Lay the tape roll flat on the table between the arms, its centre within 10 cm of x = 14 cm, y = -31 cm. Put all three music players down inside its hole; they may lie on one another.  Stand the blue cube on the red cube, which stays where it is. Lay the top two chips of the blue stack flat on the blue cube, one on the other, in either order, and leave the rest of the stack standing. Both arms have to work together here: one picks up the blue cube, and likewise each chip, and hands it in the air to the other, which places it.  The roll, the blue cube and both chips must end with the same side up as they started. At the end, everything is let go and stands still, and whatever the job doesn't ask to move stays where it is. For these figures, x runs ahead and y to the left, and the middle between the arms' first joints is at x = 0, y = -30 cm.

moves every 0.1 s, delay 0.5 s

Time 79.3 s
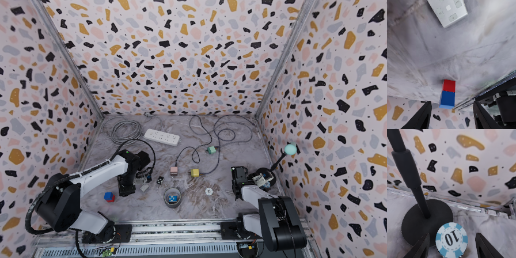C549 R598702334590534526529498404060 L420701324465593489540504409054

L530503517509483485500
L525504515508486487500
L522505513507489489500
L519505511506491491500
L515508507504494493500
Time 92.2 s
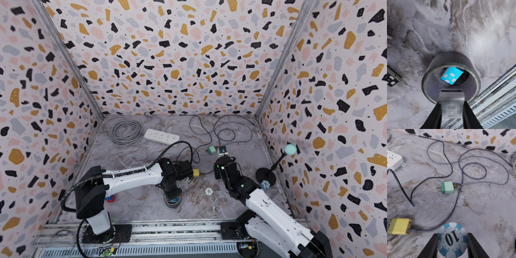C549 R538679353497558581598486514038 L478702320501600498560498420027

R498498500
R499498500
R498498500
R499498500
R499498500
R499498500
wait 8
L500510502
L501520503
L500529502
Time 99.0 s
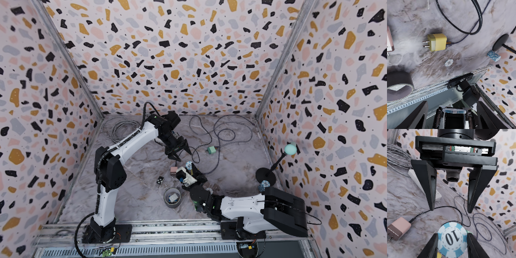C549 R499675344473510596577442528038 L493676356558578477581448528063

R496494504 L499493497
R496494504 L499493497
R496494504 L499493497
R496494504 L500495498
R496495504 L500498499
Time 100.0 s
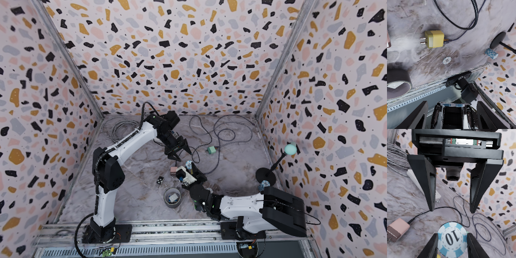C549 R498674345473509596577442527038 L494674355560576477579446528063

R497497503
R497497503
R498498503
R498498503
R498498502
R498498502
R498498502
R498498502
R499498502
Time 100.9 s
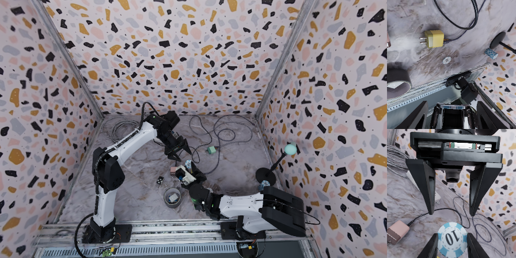C549 R498674345473509596577443527038 L494674354560576477579446528063

R499497502
R499498501
R499498501
R499498501
R499498501
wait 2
L503503497501500498500
L505505494501499497500
L506503493501499497500
L508495494503499496500
L510491494504500495500
L509492493503500496500
L508493494502500497500
L507494494
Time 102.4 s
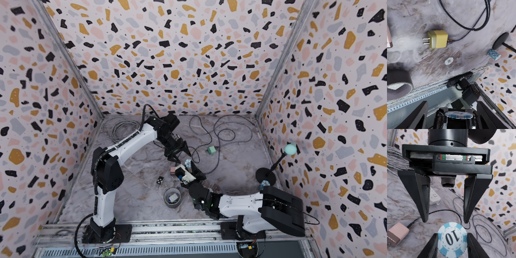C549 R497673346473508596578443527038 L493678353560577476579447530063

L506494495
L504494495
L503493497
L502494497
L502493498
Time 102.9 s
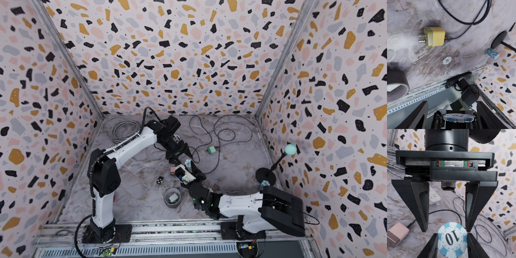C549 R497673346473508596578443527038 L496678351562576478578445529063

L502494498
L502494498
L502494498
L502494498
L502494498
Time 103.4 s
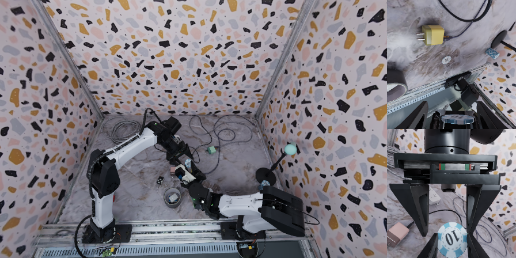C549 R497673346473508596578443527038 L496678350562575478578444530063

L502494498
L502494498
L501495499
L501497499
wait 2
L501497500
L501496500
L501496500
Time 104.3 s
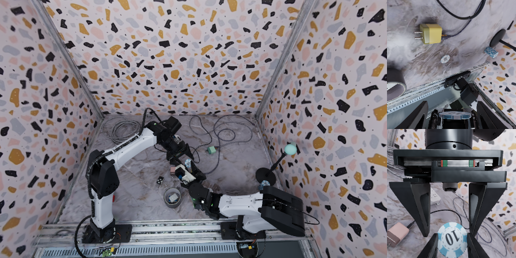C549 R497673346473508596578443527038 L496677350563575479577443529064

L501496500
L501496500
L501496500
L501496500
L501496501
L500497500
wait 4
L500500500
L500500500500500500495
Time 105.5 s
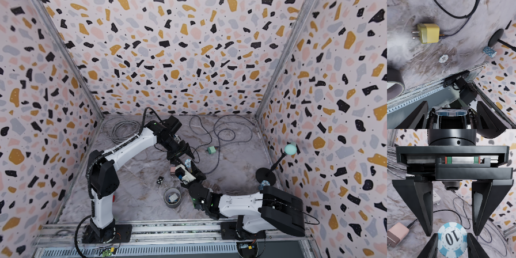C549 R497673346473508596578443527038 L497676350563575479577443528064

L500500500500500500495
L500500501500500500491
L500500501500500500491
L501500501500500500491
L501500501500500500491
L500500501500500500491
L500501501500500500491
L500501500500500500491
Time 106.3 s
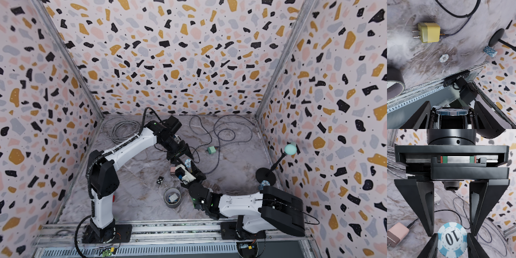C549 R497673346473508596578443527038 L497676349563575479577443529055

L500501501500500500491
L501501501500500500491
L501501501500500500495
L501501501500500500495
L501501501500500500495
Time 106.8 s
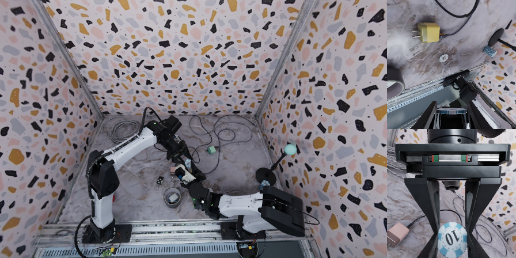C549 R497673346473508596578443527038 L497675349563575479577443529040

L501501501500500500506
hold
hold
hold
hold
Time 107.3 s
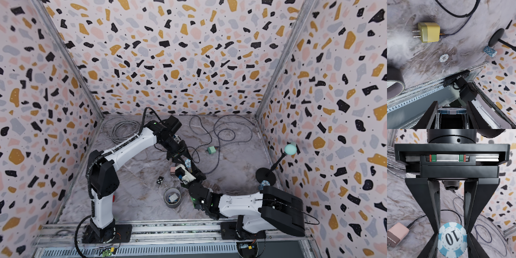C549 R497673346473508596578443527038 L497675349563575479577443529038

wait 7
R500501499500500499522
R500501499500500499522
R500501500500500500514 L500502500
L499505500
L498505500
L498505500
R507501494500502501500 L492503507
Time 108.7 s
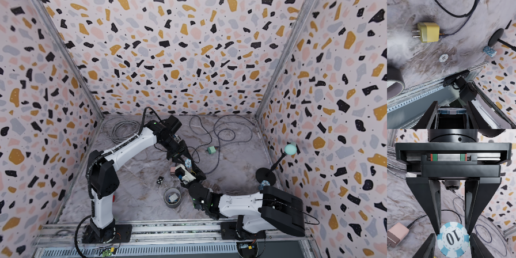C549 R497673346473508596578443527052 L497675349563575479577443528038

R513503489500503501500 L487501515
R525505491499509503500 L473504511499501505500
R535506494498514505500 L458509504499502508500
R537506499498516506500 L453513495498503510500
R539508501498517506500 L450515488498504512500
R541510502499518505500 L447514484499504512500
R542510503499519506500 L445511482500504512500
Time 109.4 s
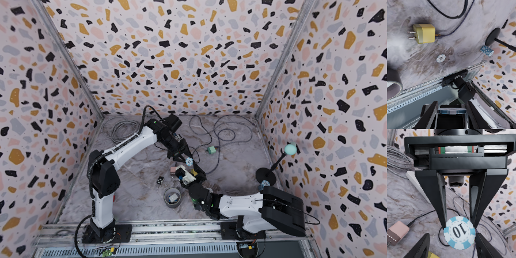C549 R499674344474509596579444526059 L497673352564574480576441527038

R545509505499520506500 L443511483501504512500
R546508505500521507500 L444514483501504512500
R546509504500520506500 L445516482500504512500
R546511503500520506500 L445517481500504512500
R547511503500520506500 L445515481500504512500
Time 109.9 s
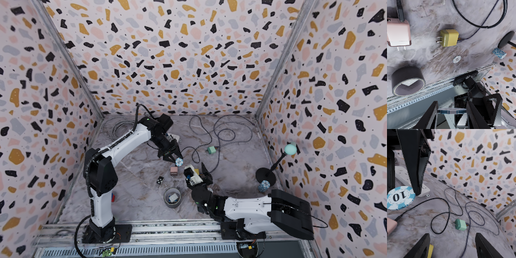C549 R509675344489510599586450515059 L484678352557579477581448527038

R547510502501520506500 L445514481500505512500
R548511501501519505500 L444512480500505512500
R548512499501519505500 L444512479500505512500
R548512499501519505500 L444511477499505512500
R547511497501519505500 L444509476499505512500
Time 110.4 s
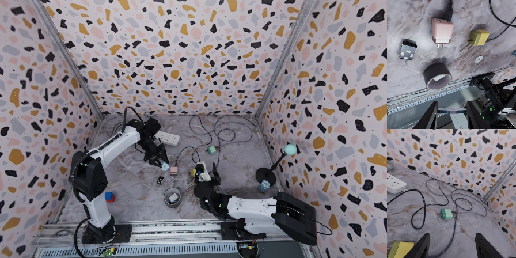C549 R523677347510511599591459495059 L467683348548584476587457524038

R548512495501519505500 L443508475499505512500
R547512493501519504500 L444507474499505513500
R548512491501519504500 L444506473498505513500
R547512490501519503500 L444506472497506513500
R546512488502518503500 L445507471495506513500
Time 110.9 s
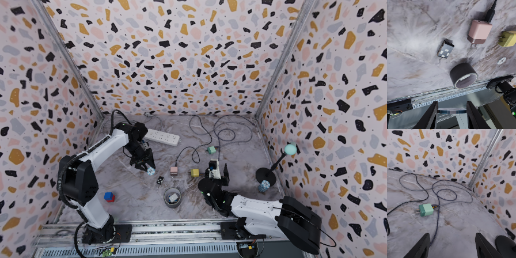C549 R538680350530512594591468475059 L449687344539589476591465521038

R545511487502518503500 L445508468493507513500
R543509486502519503500 L446509467492507513500
R541507486502518503500 L447509466492507513500
R539507485502518502500 L448510464491507513500
R538505484503518503500 L450511463489508512500
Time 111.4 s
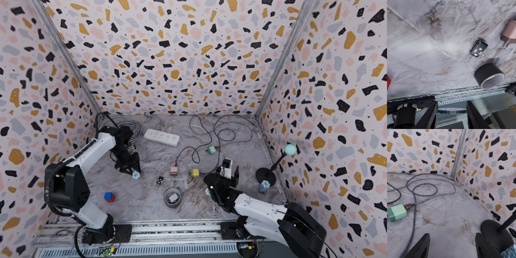C549 R556684349551516584585477453059 L430689339528593478595476519038

R536506483502518502500 L452512463488508511500
R539507481502520504500 L457513464488508510500
R541507480502522505500 L461514465488507508500
R541507479502524507500 L472515471490506506500
R538507480501523508500 L481515478492505505500
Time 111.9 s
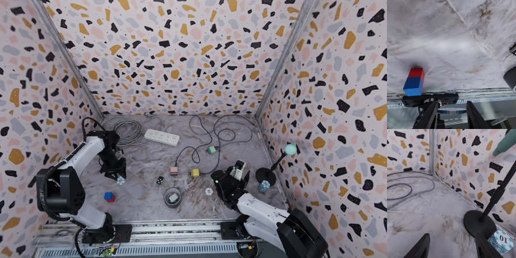C549 R569687347566518573575484436059 L414692334518595474598486517038

R524506485500515506500 L489511483493505504500
R521508485499514506500 L492507485494504503500
R518509486499513506500 L493504485494503502500
R520508486499514506500 L494503484493502502500
R516509487499512506500 L494503483493502502500
